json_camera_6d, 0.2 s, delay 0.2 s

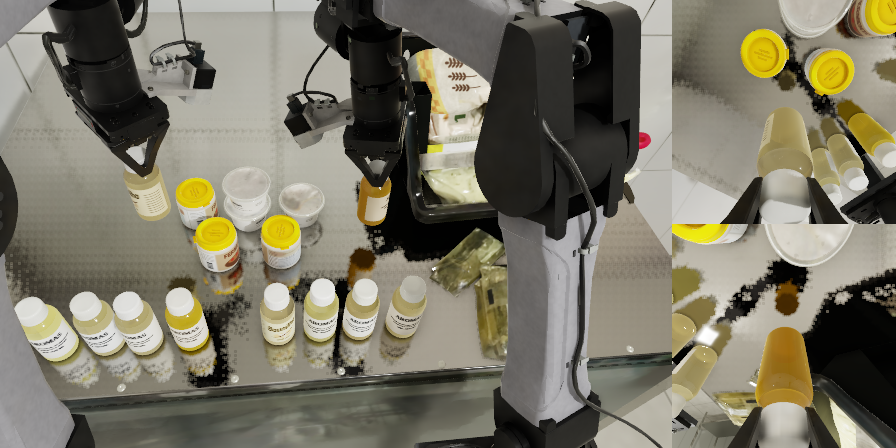R 56 -72 632, 8 68 73, 20 -73 66, 29. L -235 -77 556, -7 63 78, 70 59 -41, 30. Camera 580, 6 -64 -77
{"right": {"position": [0.056, -0.072, 0.632], "rotation": [-0.977, -0.088, 0.195, 0.197, -0.727, 0.658], "gripper": 0.029}, "left": {"position": [-0.235, -0.077, 0.556], "rotation": [0.713, -0.512, 0.479, 0.697, 0.587, -0.411], "gripper": 0.030}}

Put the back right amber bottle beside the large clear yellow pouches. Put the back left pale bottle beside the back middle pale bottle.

{"right": {"position": [0.064, -0.047, 0.595], "rotation": [-0.910, -0.255, 0.326, 0.409, -0.677, 0.612], "gripper": 0.017}, "left": {"position": [-0.180, -0.050, 0.528], "rotation": [0.486, -0.656, 0.577, 0.871, 0.412, -0.266], "gripper": 0.018}}
